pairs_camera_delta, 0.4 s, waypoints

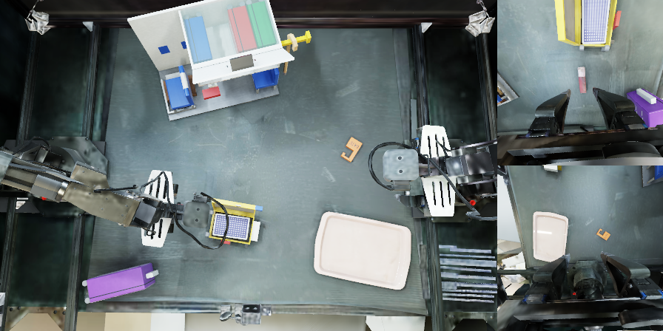R 289 24 664, -28 15 95, 1 -99 16, 63. L -174 94 787, 15 11 98, -10 99 -10, 46. Camera 867, -1 -17 -99

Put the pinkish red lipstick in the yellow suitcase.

R: position x=+0 y=+0 z=-1 rotation rx=-0.7 ry=-0.2 rz=-0.3 grip=+1 | L: position x=+2 y=+0 z=+4 rotation rx=-3.3 ry=-8.0 rz=-2.0 grip=-4
